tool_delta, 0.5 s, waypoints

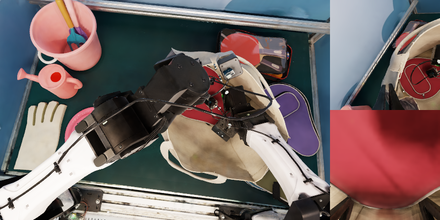R 245 755 161, 16 95 26, 62 -30 72, 96. L 69 417 210, 46 49 74, 48 57 -67, 6. Camera 803, 1 97 25, 100 -1 0

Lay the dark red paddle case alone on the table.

R498496504503499499501 L501502499499500500494
